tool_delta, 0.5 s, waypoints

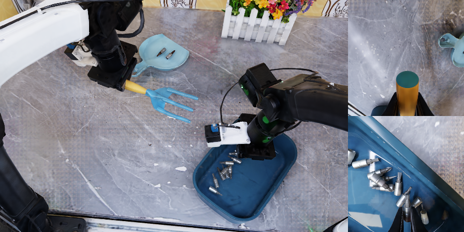R 155 685 323, -24 97 -1, -3 0 100, 10. L -121 576 447, 8 99 13, 41 -15 90, 23. Camera 726, -1 85 53, 100 1 0

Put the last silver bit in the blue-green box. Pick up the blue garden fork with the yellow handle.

R502503502500503502490 L497495507505501500477
